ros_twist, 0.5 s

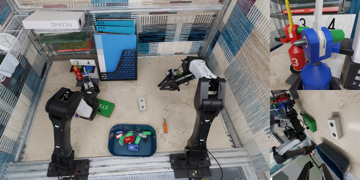R 359 -192 158, -6 87 -49, -33 -48 -81, 22. L 476 239 94, 96 29 -4, 29 -96 -2, 40. Camera -148 -19 889, 56 -3 -83, -6 -100 0

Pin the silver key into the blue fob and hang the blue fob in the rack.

right_twist: {linear: {x: 0.000, y: 0.000, z: 0.000}, angular: {x: 0.00, y: 0.00, z: 0.00}}
right_gripper: {position: 0.022}
left_twist: {linear: {x: 0.031, y: -0.001, z: 0.003}, angular: {x: -0.01, y: -0.02, z: 0.03}}
left_gripper: {position: 0.000}
